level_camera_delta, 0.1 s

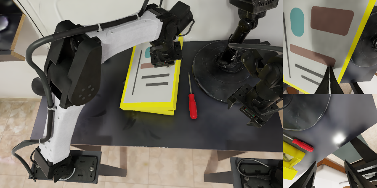R 237 583 180, -11 99 -9, 65 1 -76, 64. L 28 588 380, 11 99 12, 99 -12 6, 0. Camera 715, -11 91 41, 99 12 0

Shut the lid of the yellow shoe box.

R500500500500500500501 L512527494498499501501
